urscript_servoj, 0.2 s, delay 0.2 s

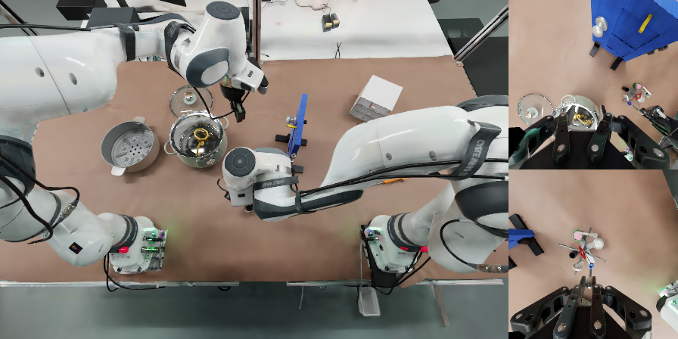R joints 59 20 18 -114 -18 140 -144, 158 93 166, 10 10 -99, -81 58 -2, 14. L joints -38 7 -12 -107 3 114 19, 397 90 310, 0 1 -100, -94 -35 0, 55. Camera -51 22 935, 35 1 -94, 0 -100 -1
servoj([1.0300, 0.3436, 0.3057, -1.9898, -0.3085, 2.4395, -2.5207]) # right
rq_move(213) # right
servoj([-0.6595, 0.1192, -0.2078, -1.8698, 0.0460, 1.9949, 0.3245]) # left
rq_move(91) # left

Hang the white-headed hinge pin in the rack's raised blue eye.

servoj([1.0503, 0.3828, 0.2848, -1.9861, -0.3500, 2.4686, -2.4597]) # right
rq_move(255) # right
rq_move(90) # left
